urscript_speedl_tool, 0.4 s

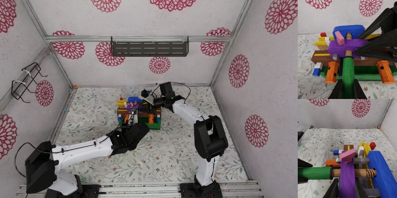R -57 669 495, -93 37 4, 3 -3 100, 26. L -86 678 419, -1 43 90, 100 9 -3, 20. Camera 881, -1 77 64, 100 1 0

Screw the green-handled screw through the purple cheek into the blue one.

speedl(in_tool([-0.001, 0.002, -0.001, 0.00, 0.00, 0.00]), a=5) # right
rq_move(186) # right
speedl(in_tool([0.006, 0.000, 0.012, 0.00, 0.00, 0.00]), a=5) # left
rq_move(255) # left
